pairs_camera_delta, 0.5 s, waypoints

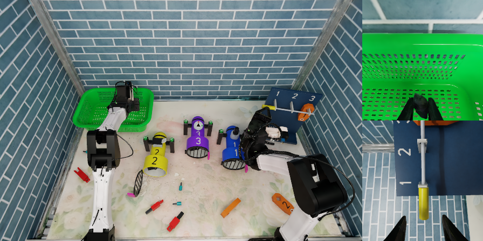R 349 -30 884, 54 -65 53, 0 63 78, 48. L -261 -94 1140, 0 -19 98, 100 0 0, 18. Camera 886, 0 -63 -78

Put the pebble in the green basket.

R: position x=+0 y=+0 z=+0 rotation rx=+0.1 ry=+0.0 rz=+0.0 grip=-1 | L: position x=+0 y=-1 z=-1 rotation rx=+0.1 ry=+0.0 rz=+0.0 grip=+28
